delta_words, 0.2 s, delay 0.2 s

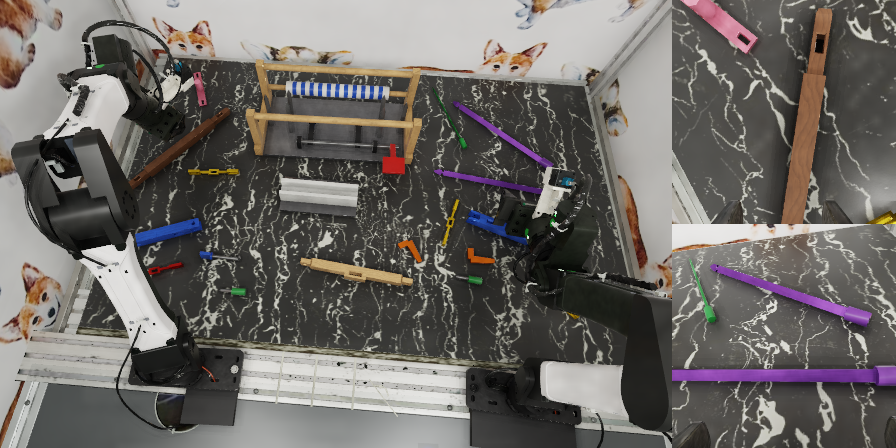R 391 720 371, 13 45 88, 99 4 -16, 91. L -352 714 551, 9 91 41, 82 17 -55, 44. Camera 801, 1 92 40, 100 -1 0

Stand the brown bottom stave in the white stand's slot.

L left 9 down 10 near 22 tipnear 11 cw 7 tipright 2 open 1
